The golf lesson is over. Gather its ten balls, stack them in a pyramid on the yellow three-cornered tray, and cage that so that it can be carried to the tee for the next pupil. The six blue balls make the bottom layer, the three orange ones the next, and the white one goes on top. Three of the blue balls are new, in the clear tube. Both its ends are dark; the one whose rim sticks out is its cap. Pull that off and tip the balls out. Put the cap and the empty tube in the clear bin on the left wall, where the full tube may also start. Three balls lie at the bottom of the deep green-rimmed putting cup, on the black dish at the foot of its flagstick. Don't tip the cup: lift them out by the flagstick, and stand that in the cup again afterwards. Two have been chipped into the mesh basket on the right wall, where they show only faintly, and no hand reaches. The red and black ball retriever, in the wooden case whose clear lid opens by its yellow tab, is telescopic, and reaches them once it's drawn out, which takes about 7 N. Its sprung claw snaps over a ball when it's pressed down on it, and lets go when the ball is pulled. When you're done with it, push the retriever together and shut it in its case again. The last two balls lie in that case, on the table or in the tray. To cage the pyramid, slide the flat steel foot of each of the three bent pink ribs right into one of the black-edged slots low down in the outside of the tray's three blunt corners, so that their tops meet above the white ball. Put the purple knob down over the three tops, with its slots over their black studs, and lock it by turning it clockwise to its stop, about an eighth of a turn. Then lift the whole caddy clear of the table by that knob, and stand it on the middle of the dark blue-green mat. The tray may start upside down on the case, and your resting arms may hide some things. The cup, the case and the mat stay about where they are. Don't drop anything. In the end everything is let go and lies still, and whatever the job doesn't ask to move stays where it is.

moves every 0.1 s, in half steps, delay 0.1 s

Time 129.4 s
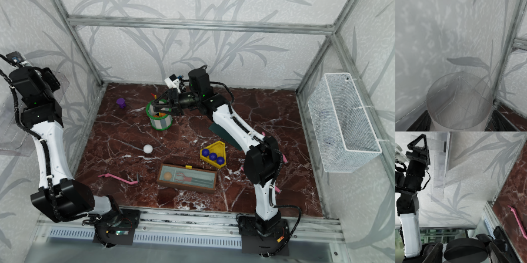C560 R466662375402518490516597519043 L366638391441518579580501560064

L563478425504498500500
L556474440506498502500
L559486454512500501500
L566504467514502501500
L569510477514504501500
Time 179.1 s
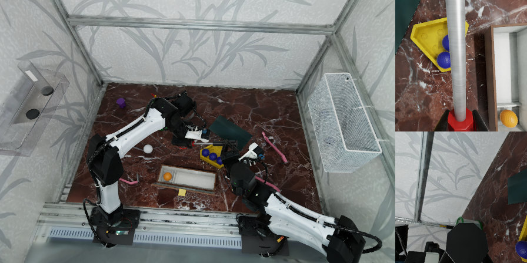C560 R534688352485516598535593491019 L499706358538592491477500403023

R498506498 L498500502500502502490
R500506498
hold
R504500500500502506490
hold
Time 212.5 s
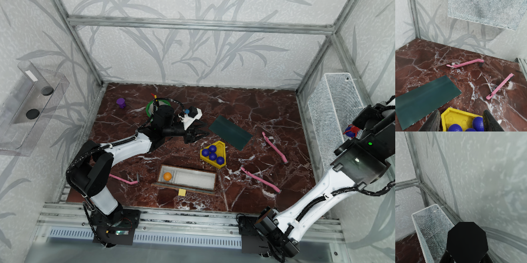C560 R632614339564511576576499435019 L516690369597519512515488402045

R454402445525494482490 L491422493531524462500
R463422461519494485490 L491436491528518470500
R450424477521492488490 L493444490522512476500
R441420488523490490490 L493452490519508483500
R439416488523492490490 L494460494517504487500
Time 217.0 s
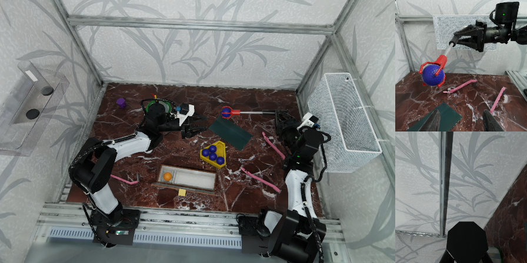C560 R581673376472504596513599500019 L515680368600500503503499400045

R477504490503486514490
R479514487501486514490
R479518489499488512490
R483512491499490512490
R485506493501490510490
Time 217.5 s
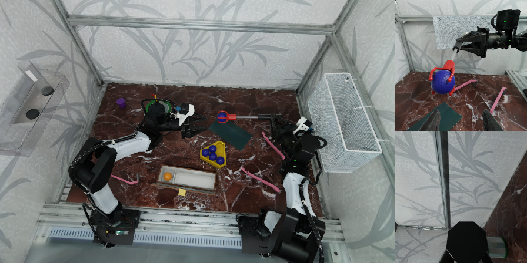C560 R578677374467502594506600500019 L515680368600500503503499400045

R488506495501490508490
R488508495501490508490
R488508495499492508490
R492504495500494506490
R494500496500494504490
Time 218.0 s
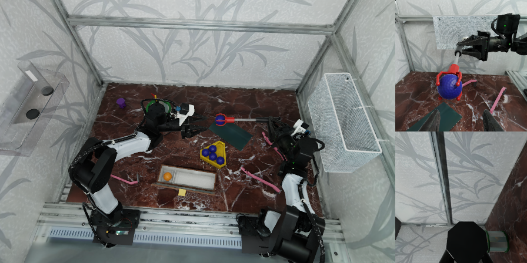C560 R576679373464502593502600499019 L515680368600500503503499400045

R494496498
R496496500
R498496500
R498496500
R498496500
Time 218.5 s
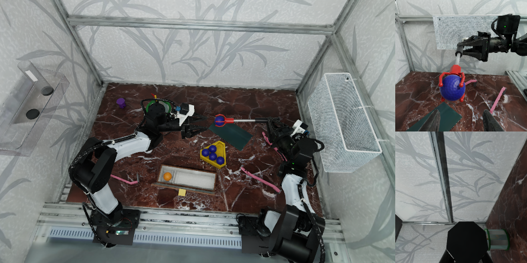C560 R576679372462501592501600499019 L515680368600500503503499400045

R500496500
R500496500
R500496500
R500496502
R502496502
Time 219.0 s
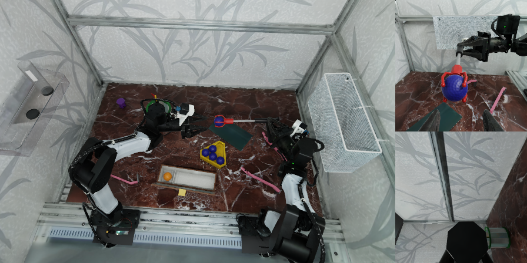C560 R575680372461501592500600499019 L515680368600500503503499400045

R502496502
R502496500
R500496500
R500496500 L521502507500500500509
R500496500 L537504509500500500509
R500496500 L549506513500500500506
R500496500 L551522512
R500496500 L543532509494500502500
R502496500 L537530507494498502500
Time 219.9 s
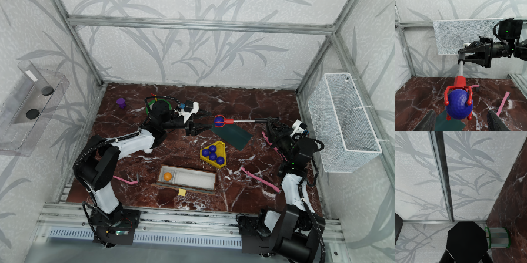C560 R575680372461501592500600499019 L521678370600499503503502400054

R502496500 L532524506494498502500
R500496500 L532516504
R500496500 L532516502
L532520504
L532526502494500504500
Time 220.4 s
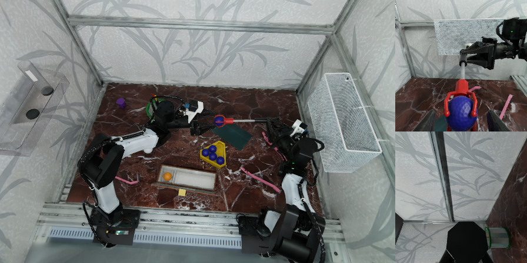C560 R575679372461501592501600499019 L525678371600498504504502400054

L528528502494502504500
L520528501494502504500
L516528501494500504500
L514528501494500504500
L514528501494500504500
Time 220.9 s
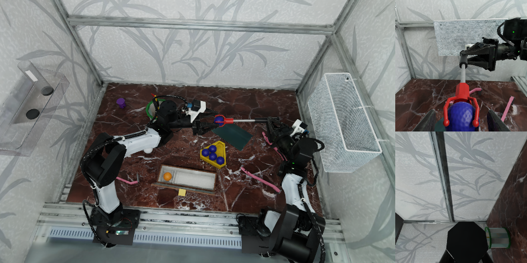C560 R575679372461501592501600499019 L526678371600498504504502400054

L514528499494502504500
L514524499494502504500
L508514499
L504504500
hold
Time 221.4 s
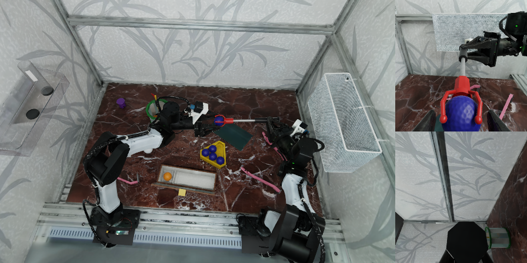C560 R575679372461501592501600500019 L528681371600500503503499400054

hold
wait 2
L500500500500500500460
L500500500500500500460
L500500500500500500463
L500500500500500500463
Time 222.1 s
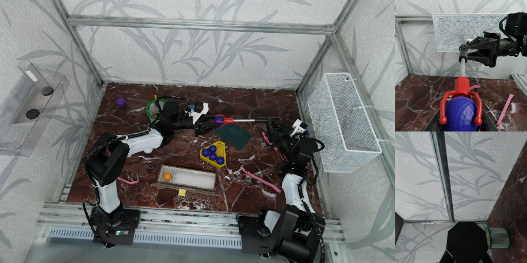C560 R575679372461501592501600500019 L528681371600500503503499400038

L500500500500500500463
R512500503500508502490 L482500499
R527500508500514502490 L466500498
R539500509500520500490 L452500497
R551500512500528500490 L438500496
R551498512500528500490 L414502496
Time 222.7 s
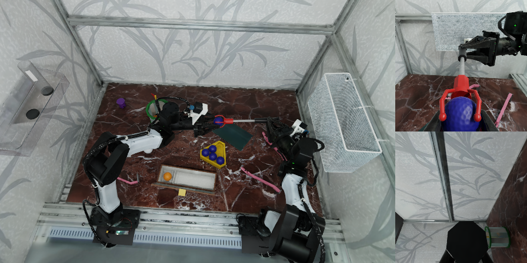C560 R575679372460502592500600499019 L526682370600500502502499400038

R553494514502530500490 L394508500500496504490
R553494512504528500490 L408534497499488514490
R557490512504530500490 L428560497496478524490
R565490513506532500490 L444574508494472528490
R545490511504524500490 L470594496489474537490
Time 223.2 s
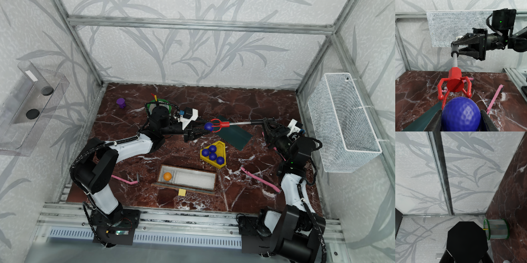C560 R577680373463502593499600497019 L514689367599509508509497400038

R496492500504500498490 L502588472493480539490
R486496497504494498490 L510562465498486532490
R501498516504508498490 L511560463498486534490
R521498537502524498490 L510564467499484540490
R523500536502524498490 L502548478500486532490
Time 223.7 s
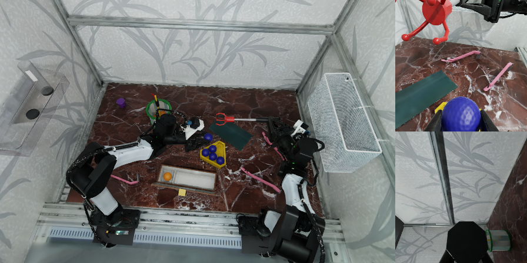C560 R576679374465501594500600499019 L518702361594531514517493402038

R537502545502534500490 L510550477500486534490
R548504551502542500490 L519546483500484534490
R541504543502536500490 L516530493504486526490
R532500526504526498490 L526534498500486530490
R523496510504516498490 L529550510497482538490
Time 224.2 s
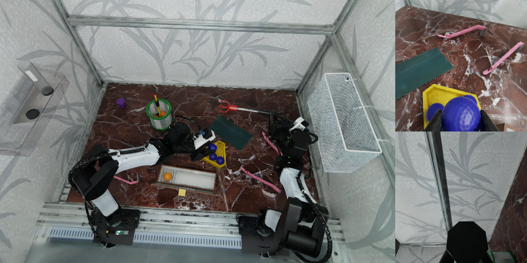C560 R581679381483502598499600498019 L523711355585549518524495403038

R513498507504510498490 L533554520493478545490
R506500506504506498490 L533552520489476547490
R504500504 L522548525487474549490
R502502504 L514546531485472549490
R500504502 L502556526485476545490
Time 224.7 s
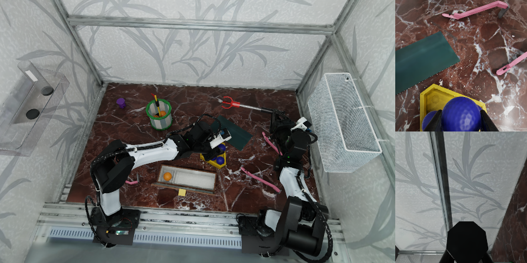C560 R583678382487500599500600500019 L534718361567570526536500407038

R500506500 L491564517487480537490
R500506500 L480564505488484531490
R500506500 L480558499491490521490
R500508498 L486540499495494510490
R500506498 L494526500
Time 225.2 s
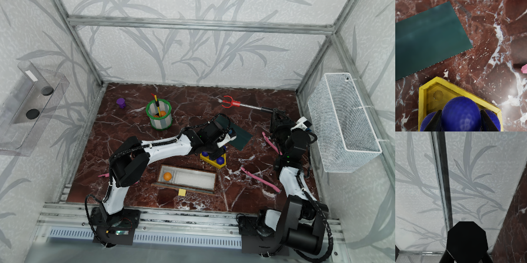C560 R583678382487499599500600501019 L534728363552582526544501410038

R498506498 L496524500
R498506498 L496522498
R500506498 L496526498
R498506498 L496530498
R498506498 L496532498
